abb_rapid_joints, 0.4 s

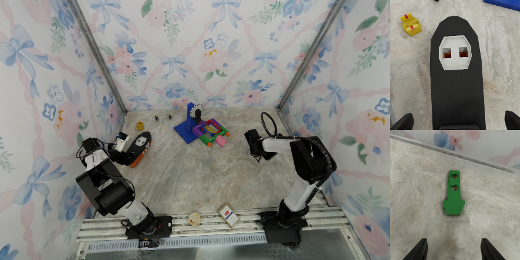R joints 15 105 54 -27 54 76, 347 -355 60, 32 -75 -58, -92 -39 0, 54. L joints 40 93 57 -31 40 59, 336 443 114, 65 -32 -69, -46 -89 -3, 92. Camera -123 113 859, 62 -3 -78, -5 -100 1
T_ROB_R: MoveAbsJ [14.7,104.7,53.8,-27.4,54.1,75.8], vmax, fine, tool0;
T_ROB_R: g_MoveTo 54.1;
T_ROB_L: MoveAbsJ [40.2,92.6,57.0,-31.4,40.4,59.3], vmax, fine, tool0;
T_ROB_L: g_MoveTo 92.3;

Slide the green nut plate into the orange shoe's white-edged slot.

T_ROB_R: MoveAbsJ [14.7,104.7,53.9,-27.4,54.0,75.8], vmax, fine, tool0;
T_ROB_R: g_MoveTo 53.9;
T_ROB_L: MoveAbsJ [37.3,97.5,54.9,-23.4,38.6,54.8], vmax, fine, tool0;
T_ROB_L: g_MoveTo 92.6;
